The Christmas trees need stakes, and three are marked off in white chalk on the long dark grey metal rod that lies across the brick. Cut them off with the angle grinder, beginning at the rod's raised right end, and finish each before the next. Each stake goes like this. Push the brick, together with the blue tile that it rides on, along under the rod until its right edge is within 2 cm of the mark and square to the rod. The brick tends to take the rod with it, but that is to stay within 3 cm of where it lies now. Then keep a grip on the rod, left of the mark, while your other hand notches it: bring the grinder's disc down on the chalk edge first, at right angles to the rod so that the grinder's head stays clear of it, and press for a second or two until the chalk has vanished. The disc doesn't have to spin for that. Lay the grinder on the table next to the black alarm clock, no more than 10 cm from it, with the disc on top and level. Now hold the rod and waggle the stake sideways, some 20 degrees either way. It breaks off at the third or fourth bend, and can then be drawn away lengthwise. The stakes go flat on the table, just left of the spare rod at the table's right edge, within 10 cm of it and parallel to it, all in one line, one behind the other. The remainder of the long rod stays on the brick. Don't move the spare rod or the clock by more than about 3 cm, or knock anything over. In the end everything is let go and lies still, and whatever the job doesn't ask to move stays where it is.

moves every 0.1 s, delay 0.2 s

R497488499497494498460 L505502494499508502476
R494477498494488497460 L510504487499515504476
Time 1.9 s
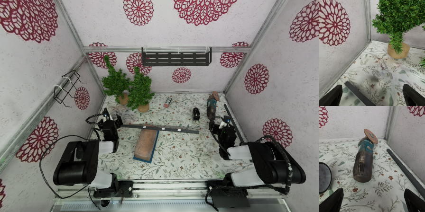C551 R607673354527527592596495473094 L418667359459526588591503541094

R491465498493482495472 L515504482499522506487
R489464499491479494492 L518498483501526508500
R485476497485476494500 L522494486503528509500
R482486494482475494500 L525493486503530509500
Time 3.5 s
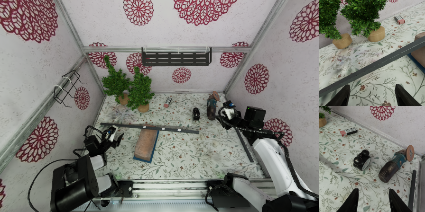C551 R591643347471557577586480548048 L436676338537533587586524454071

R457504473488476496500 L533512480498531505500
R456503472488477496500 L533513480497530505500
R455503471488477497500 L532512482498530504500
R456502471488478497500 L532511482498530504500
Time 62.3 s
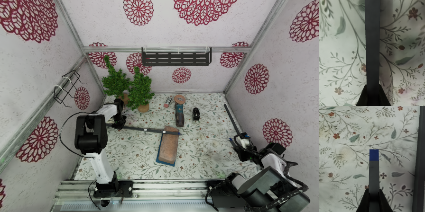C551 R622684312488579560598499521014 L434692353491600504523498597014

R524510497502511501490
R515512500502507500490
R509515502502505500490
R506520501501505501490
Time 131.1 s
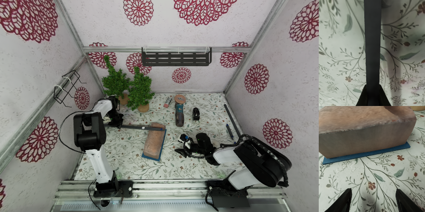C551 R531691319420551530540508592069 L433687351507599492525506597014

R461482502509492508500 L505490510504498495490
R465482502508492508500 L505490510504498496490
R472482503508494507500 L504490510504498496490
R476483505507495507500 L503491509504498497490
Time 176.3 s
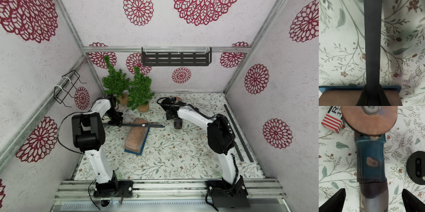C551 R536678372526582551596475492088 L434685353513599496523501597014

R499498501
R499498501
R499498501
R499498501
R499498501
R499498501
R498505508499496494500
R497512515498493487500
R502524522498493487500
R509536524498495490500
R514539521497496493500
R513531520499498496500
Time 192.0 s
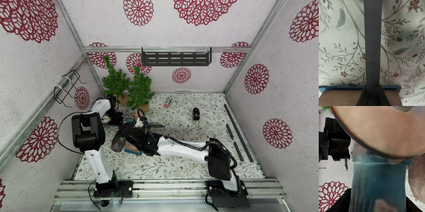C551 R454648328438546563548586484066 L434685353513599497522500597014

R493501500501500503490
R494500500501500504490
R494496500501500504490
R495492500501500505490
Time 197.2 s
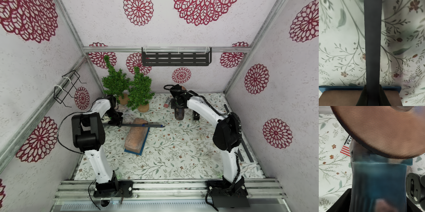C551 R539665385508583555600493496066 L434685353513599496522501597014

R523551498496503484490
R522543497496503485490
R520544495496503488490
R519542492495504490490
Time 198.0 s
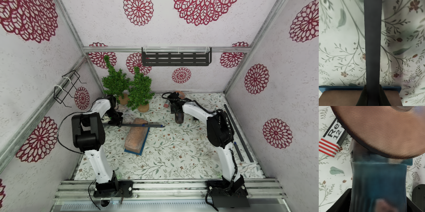C551 R541683389516582555598482499066 L434685353513599496522501597014

R517533488495505492490
R517531487495505492490
R515528487495505492490
R513526486494505492490
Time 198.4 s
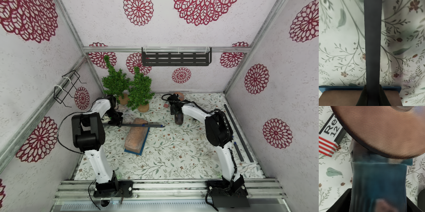C551 R541687389516582556598482499066 L434685353513599496522501597014

R513524486494505492490
R514522487494505493490
R514519487495505493490
R514516487495505493490
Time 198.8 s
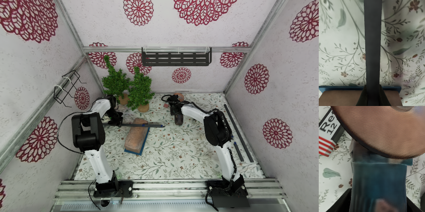C551 R541689390516582555598481499066 L434685353513599496522501597014

R514515487496505493490
R513515487496505493490
R513515488495504494490
R512515488495503494490
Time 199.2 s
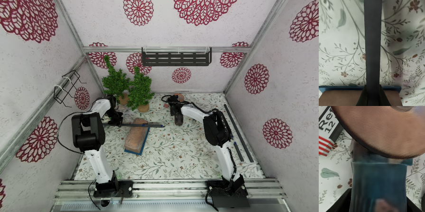C551 R541690389518582555598481498066 L434685353513599496522501597014

R511514488494502495490
R509511490495501496490
R506507493497501497490
R503502496
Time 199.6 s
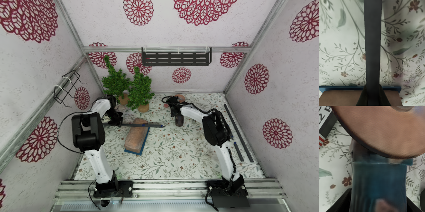C551 R543692388522582553597477495066 L434685353513599496522501597014

R502502497
R502502498
R502501498
R502501498
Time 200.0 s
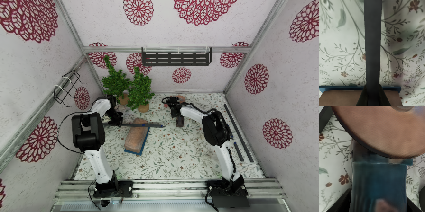C551 R544693387523582552597476495066 L434685353513599496522501597014

R502501498
R502501498
R502501498
R502501498
R502501498
R502501498
R502501498
R500502498
R497502498
R497502499499500500522
R497501499499500500522
R497502499499499501520
R493516490492497504500
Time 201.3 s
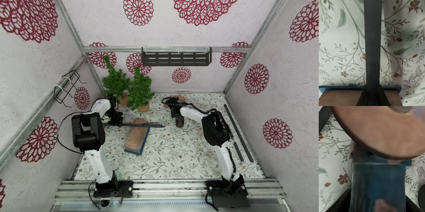C551 R545691388526580554596474493077 L434685353513599496522501597014

R493533482486495504500
R492543479482494503500
R490536471481494503500
R487528465481494503500
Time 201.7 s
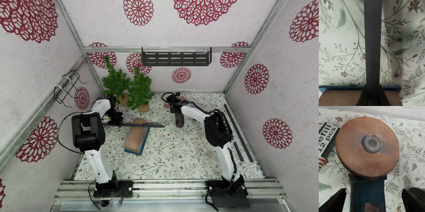C551 R545682392529573562595474486087 L434685353513599496522501597014

R483507458484494504500
R480486452486495505500
R480468457488487507460
R481455467490480509460
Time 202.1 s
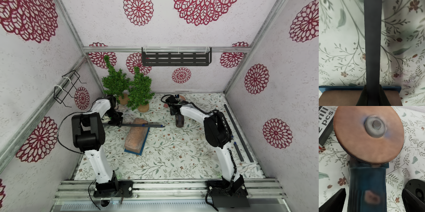C551 R545684386530577556595470490087 L434685353513599496522501597014

R483456475490474510477
R482463478488470508500
R481474477486468507500
R479479476486466506500
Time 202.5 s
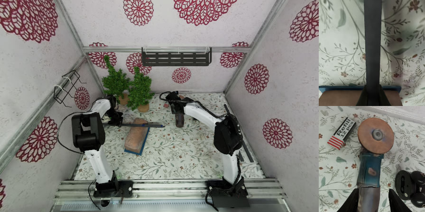C551 R540666379519578560597474503047 L434685353513599496522501597014

R472479473487465508500
R467475471489464510500
R461476467490464511500
R457479464491463511500
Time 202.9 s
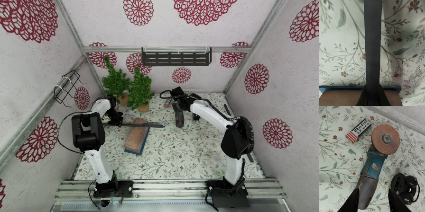C551 R538658375504582557593476529046 L434685353513599496522501597014

R453487460491464511500
R450492456491464510500
R456497461491470509500
R456502458490471509500
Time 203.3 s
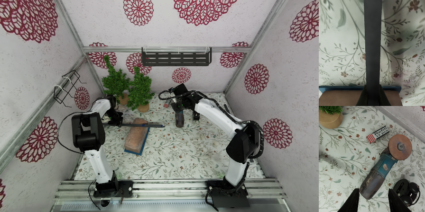C551 R531651370486583553583481552046 L434685353513599496522501597014

R457505456490472509500
R460505458490474509500
R457504454491474509500
R455503454492473510500
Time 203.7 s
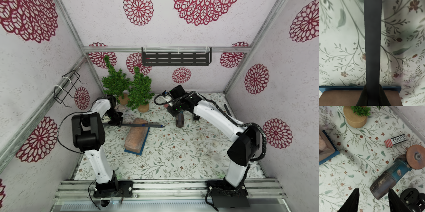C551 R522650362474584547571484569046 L434685353513599496522501597014

R455503453492474510500
R456503456492473510500
R461502460492473511500
R466503465492475510500
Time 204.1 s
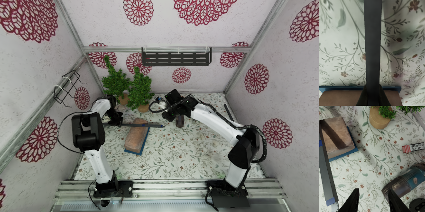C551 R512651353464585539558487581046 L434685353513599496522501597014

R473504470492479509500
R475505472492480509500
R477508473492481509500
R478510473491481508500
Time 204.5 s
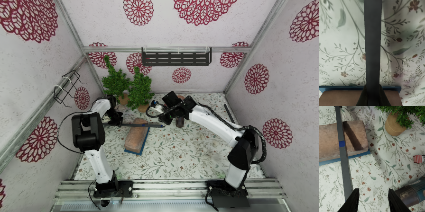C551 R506651348457584532545490588046 L434685353513599496522501597014

R478510473491482508500
R478509474491482508500
R478511474491483507500
R479513474491483507500
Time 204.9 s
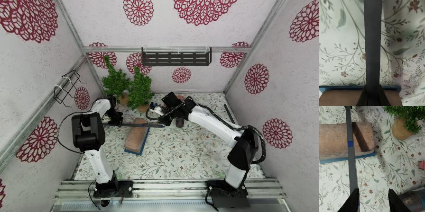C551 R504652346453583528538491592046 L434685353513599496522501597014

R481514475491485506500
R483514477490487506500
R485512479490489506500
R485511480490490506500
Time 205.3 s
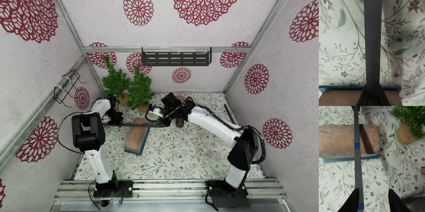C551 R502652345450583525532491594046 L434685353513599496522501597014

R486511481490490505500
R486512481490490505500
R487511482491491505500
R489509484492492504500
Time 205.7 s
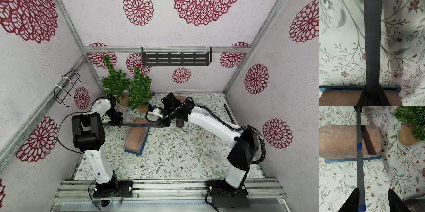C551 R501653344448582523530492595046 L434685353513599496522501597014

R491503487494494504500
R493498491496496504500
R495496494497497504500
R497497496498498502500
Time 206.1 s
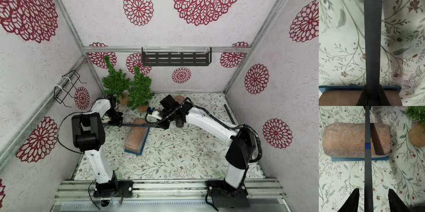C551 R499656341446583516525498597046 L434685353513599496522501597014

R499497498
hold
R501498501
R501499501
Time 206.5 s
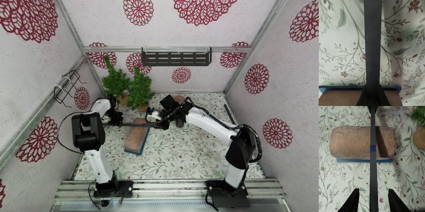C551 R498656339444582512522501597046 L434685353513599496522501597014

R501499501
R501499501
R501499501
R501498501
R501498502
R501499502
hold
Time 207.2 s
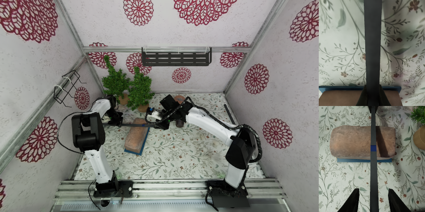C551 R498655339444582512522501597046 L434685353513599496522501597014

hold
hold
R490516503
R480530505500500500500
R477532506
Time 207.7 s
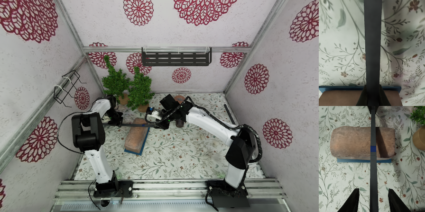C551 R498655339444582512522501598046 L434685353513599496522501597014

R479526504
R487512503
R491503503502501503500
R494501502502501502500
